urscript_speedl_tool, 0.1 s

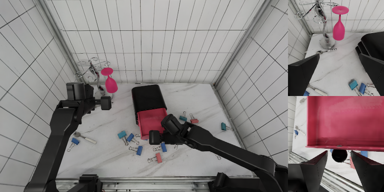R 72 649 248, -49 83 27, 87 47 15, 49. L -244 503 394, 1 62 78, 100 0 -1, 86. Camera 802, 0 77 64, 100 0 0

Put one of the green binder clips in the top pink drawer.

speedl(in_tool([0.000, 0.000, 0.000, -0.01, 0.01, 0.02]), a=5) # right
rq_move(124) # right
speedl(in_tool([0.000, 0.000, 0.000, 0.00, 0.00, 0.00]), a=5) # left
rq_move(0) # left
